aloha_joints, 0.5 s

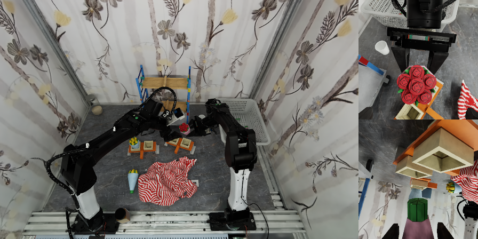R joints 7 120 100 -65 -51 86, 401 -116 144, -4 78 -62, -97 -17 -16, 35. L joints -36 107 97 -34 24 29, 369 -56 227, 28 -71 -64, -96 -27 -11, 95. Camera -123 -67 891, 63 0 -77, -1 -100 0
[-0.634, 1.865, 1.686, -0.591, 0.425, 0.502, 1.00, 0.126, 2.089, 1.753, -1.131, -0.898, 1.494, 0.37]

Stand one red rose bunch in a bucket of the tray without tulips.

[-0.678, 2.023, 1.748, -0.479, 0.393, 0.472, 1.00, 0.126, 2.089, 1.753, -1.131, -0.898, 1.494, 0.25]
